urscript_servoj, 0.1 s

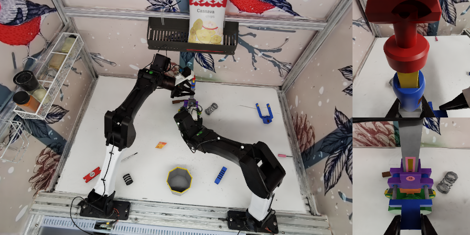R joints 47 109 70 -1 38 27, 417 -25 138, 86 0 -51, 1 -100 1, 23. L joints -19 142 142 -51 62 48, 489 -22 231, -1 -92 -38, -100 1 -1, 18. Camera -92 14 935, 53 3 -85, 8 -100 1
servoj([0.8157, 1.8951, 1.2295, -0.0203, 0.6676, 0.4651]) # right
rq_move(189) # right
servoj([-0.3257, 2.4703, 2.4831, -0.8845, 1.0831, 0.8336]) # left
rq_move(204) # left

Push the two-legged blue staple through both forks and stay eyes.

servoj([0.8014, 1.9164, 1.2562, -0.0102, 0.6553, 0.4540]) # right
rq_move(255) # right
servoj([-0.3263, 2.4707, 2.4846, -0.8868, 1.0826, 0.8361]) # left
rq_move(241) # left
